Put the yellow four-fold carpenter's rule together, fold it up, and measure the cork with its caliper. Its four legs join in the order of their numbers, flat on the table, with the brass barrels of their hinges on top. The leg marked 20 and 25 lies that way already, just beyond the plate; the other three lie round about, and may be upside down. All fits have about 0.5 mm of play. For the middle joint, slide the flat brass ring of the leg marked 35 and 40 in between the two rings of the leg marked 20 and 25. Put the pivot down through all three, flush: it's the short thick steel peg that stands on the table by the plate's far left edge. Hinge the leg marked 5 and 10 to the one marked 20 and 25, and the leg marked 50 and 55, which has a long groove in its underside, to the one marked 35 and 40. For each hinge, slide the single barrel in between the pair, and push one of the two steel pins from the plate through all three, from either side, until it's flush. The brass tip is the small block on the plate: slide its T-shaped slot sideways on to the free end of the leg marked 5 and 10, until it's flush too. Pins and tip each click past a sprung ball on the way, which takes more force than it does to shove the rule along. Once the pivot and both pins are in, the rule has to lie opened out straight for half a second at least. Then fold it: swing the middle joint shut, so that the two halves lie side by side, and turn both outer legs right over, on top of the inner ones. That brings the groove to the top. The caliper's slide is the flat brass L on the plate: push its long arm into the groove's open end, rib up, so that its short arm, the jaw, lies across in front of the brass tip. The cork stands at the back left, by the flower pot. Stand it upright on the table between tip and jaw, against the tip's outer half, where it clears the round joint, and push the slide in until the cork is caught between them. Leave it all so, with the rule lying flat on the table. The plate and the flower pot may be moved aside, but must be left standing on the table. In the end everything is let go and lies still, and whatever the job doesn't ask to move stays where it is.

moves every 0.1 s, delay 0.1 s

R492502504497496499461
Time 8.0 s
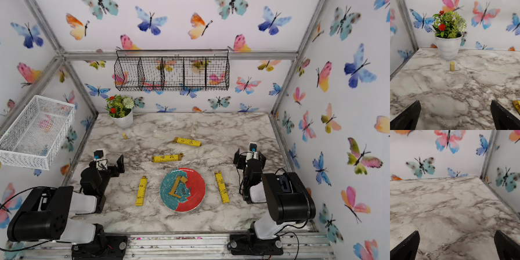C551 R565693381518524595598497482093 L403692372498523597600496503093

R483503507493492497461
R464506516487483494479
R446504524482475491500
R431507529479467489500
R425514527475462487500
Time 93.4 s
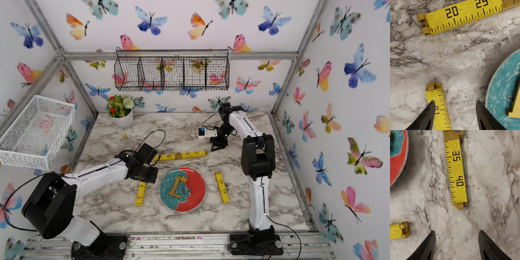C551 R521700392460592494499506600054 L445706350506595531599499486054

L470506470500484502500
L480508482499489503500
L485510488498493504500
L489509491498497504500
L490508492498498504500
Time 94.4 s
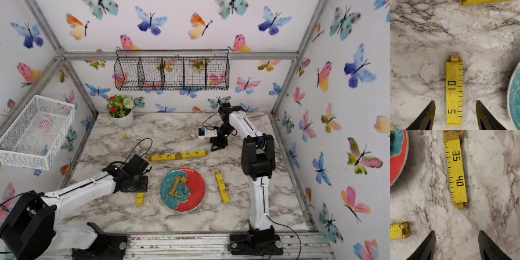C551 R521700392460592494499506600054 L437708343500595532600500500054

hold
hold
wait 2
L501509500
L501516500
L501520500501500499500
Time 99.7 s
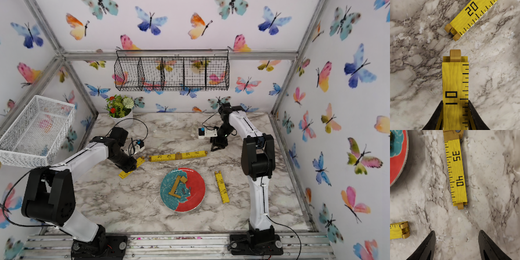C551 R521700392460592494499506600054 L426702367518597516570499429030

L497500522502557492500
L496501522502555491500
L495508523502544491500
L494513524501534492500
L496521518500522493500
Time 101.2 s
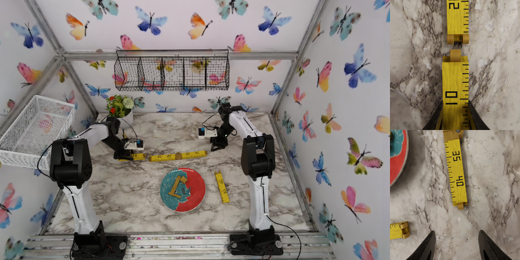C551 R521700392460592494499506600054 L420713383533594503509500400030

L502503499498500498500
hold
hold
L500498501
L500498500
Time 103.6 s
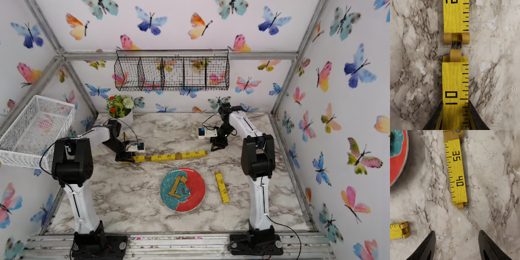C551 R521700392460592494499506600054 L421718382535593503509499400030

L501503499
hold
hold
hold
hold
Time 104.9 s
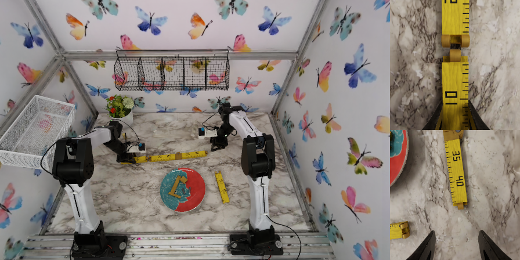C551 R521700392460592494499506600054 L422718382535593503510499401030

hold
L504500500
L506500500
L507500500
L504500500
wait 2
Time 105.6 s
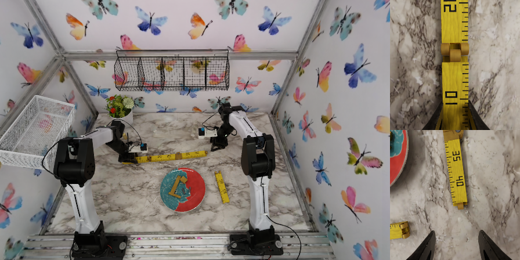C551 R521700392460592494499506600054 L424718382535593503510499400030

hold
L501502500500499500509
L502503500
L505502500
L508502501
L507502500
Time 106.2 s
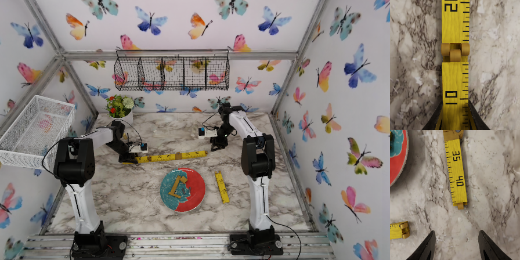C551 R521700392460592494499506600054 L425719382536593503511499401030

L505501500
L502501500
hold
hold
L501501500499500500515
L501501500499500500515
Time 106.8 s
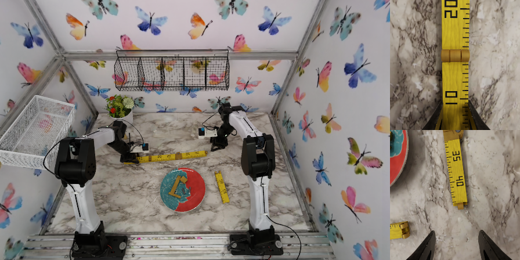C551 R521700392460592494499506600054 L426719382536593503511499401036

L500501500500501500508
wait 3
L500495500
L500490500
L500480500
L500469500
L502463500
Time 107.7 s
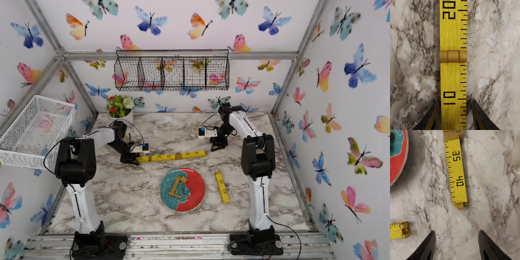C551 R521700392460592494499506600054 L426718382536593501511497401044

L505459498
L517457488501497501500
L529454482500494502500
L544460471496481505495
L552471461491470508495
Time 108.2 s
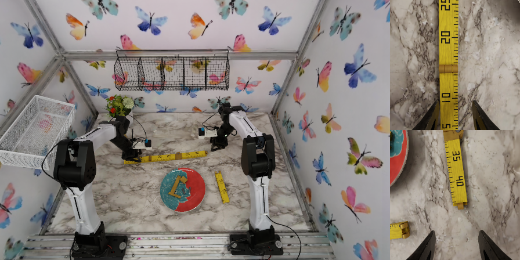C551 R521700392460592494499506600054 L436707379535594501513496401042

L555483455488456511495
L555488458488446513495
L554490462491438514495
L553489467495433514495
L553489468499431514495
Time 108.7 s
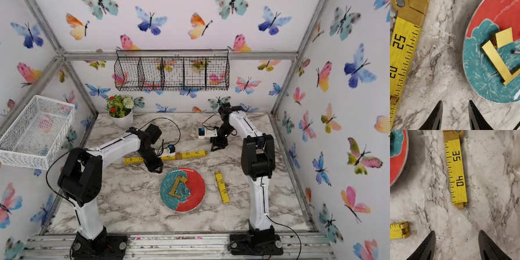C551 R521700392460592494499506600054 L463706358519598495560485421033

L553488470502429513495
L553488473505432511495
L551493475506436510495
L539500479506448508500
L528503484506461507500
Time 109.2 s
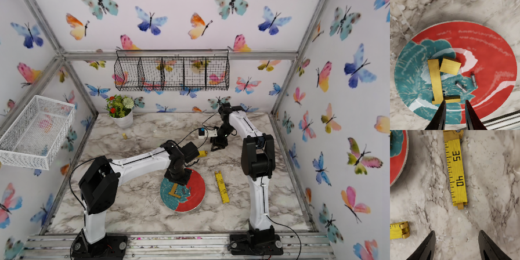C551 R521700392460592494499506600054 L490705341505600503597496474025

L515501493505473505500
L508499501506482503500
L501496506505489502500
L498493508505493502500
L497492509505495501500
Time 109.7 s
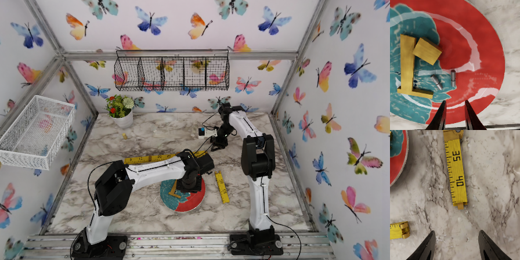C551 R521700392460592494499506600054 L495708337501600504600499495025

L497493509505497501500
L496493508505498502500
L496493508505498502500
L497493507504499501500
L498494505503499500500
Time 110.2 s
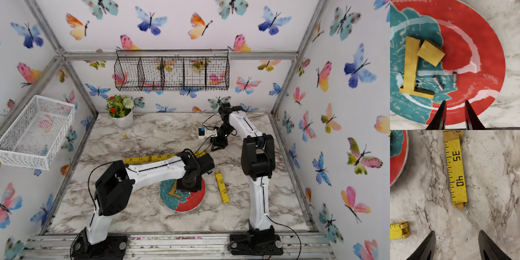C551 R521700392460592494499506600054 L494707338499600507600501497025

L499496503
L500496502
L500496501
L501496500
L501496500
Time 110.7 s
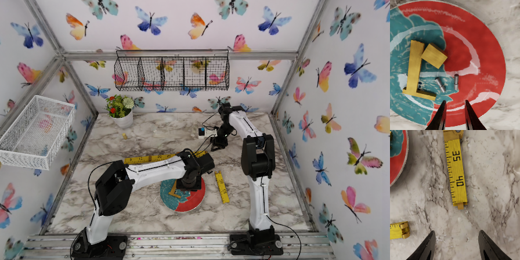C551 R521700392460592494499506600054 L494707339499600508600502497025

L501496500
L501496500
L501496500
L501496500
L501497500
L501498499
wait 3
L501509499500501500500
L501516499
L501522499500502500500
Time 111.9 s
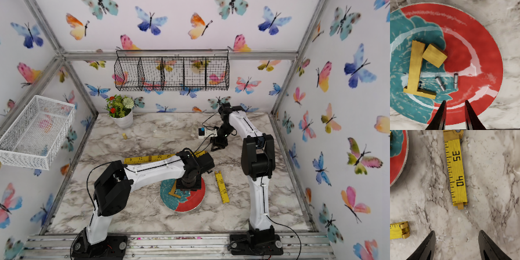C551 R521700392460592494499506600054 L494706339500600509600500497025

L499521499
L499522499
L500522499
L499524498499502502500
L498524498499503502500
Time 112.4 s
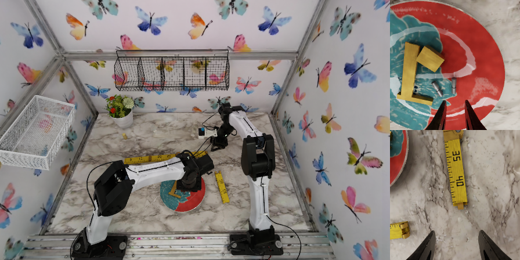C551 R521700392460592494499506600054 L495709340501600510600499497025

L498525498499503502500
L497527497499503503500
L497527497499502503500
L497524497498502503500
L497523497498502504500
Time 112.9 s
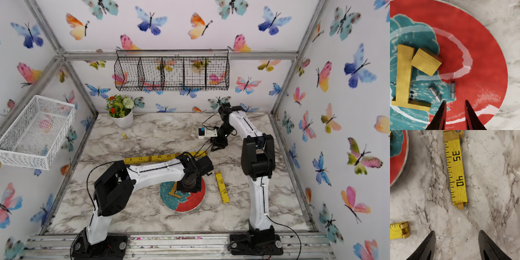C551 R521700392460592494499506600054 L495711340503599510600498495025

L496521497498502504500
L496521496498501504500
L496521496498501504500
L496521496498501504500
L496519496498501504500
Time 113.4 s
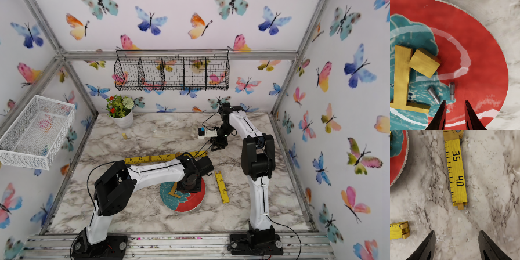C551 R521700392460592494499506600054 L495714340502599510600499495025

L497513497499501503500
L499505499
hold
hold
L500500501500500500494
L500500501500500500494
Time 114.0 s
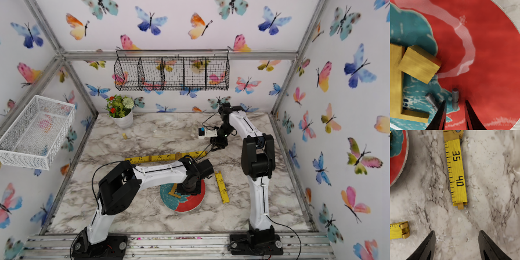C551 R521700392460592494499506600054 L494717339500600509600501494022

L499500501500500500488
L498500500500500500490
L497500500500499501492
L496500500499499501495
L496500499499499501495
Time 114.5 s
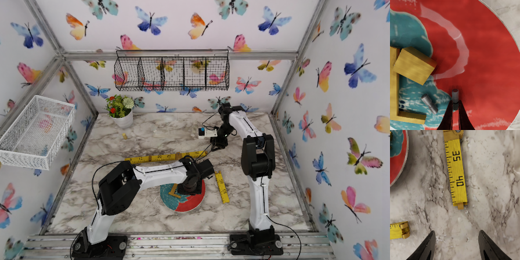C551 R521700392460592494499506600054 L495717339501600509600500493007

L496500499499500501495
L497500498499500501495
L497500498499500501504
L497496498
L497492498
L497483498
L498474498
R492501500500499502500 L494465504
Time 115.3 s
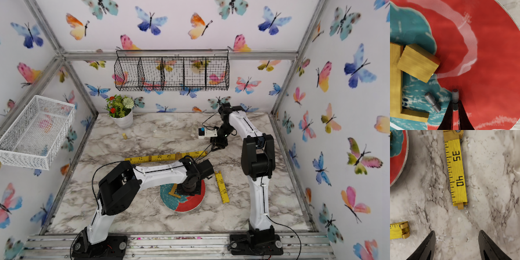C551 R521700392460592494499506600054 L492717337496600507600504493007

R484502499500499504500 L494456512502500496500
R464504497500498509500 L482454524503499494500
R447507495500498514500 L470456533504497494500
R433510493500497518500 L457466539503496494500
R425509495500498521500 L447478539502495496500
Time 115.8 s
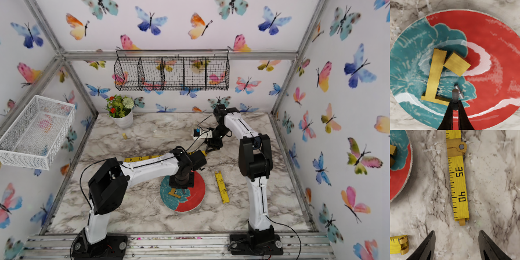C551 R509702389453588492494506600054 L481706345497600507600504498007

R423508498501499523500 L444486539502495497500
R423508500501499523500 L446488541503496496500
R429511500500500521500 L450489542504497495500
R433511501500500519500 L452489544505497494500
R445511502500501514500 L460495541506499494500
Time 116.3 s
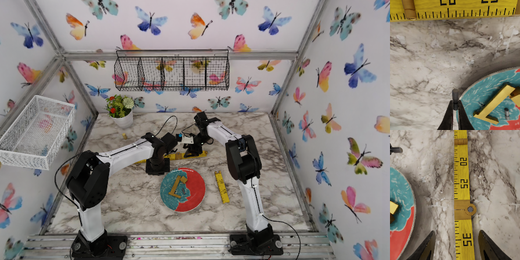C551 R481707386435576490489504599054 L454706359493600503599507510007

R454512503500501510500 L466501538506501494500
R467509504500502507500 L481509529506503494500
R476506506500502505500 L491515525506504494500
R485500508501502505500 L502516519506504495500
R490496508502501505500 L507515517506503495500
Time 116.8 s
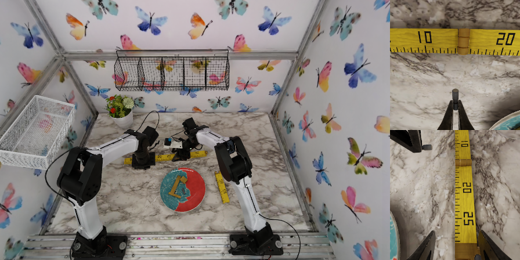C551 R470712384432572489490505599054 L441712366494600504599505512007

R493495507502501504500 L510508515505502495500
R493495506502501504500 L509502515505502495500
R494496505501500503500 L509499514505501496500
R494496505501500503500 L508498513504501496500
R495497504 L507498512504500496500
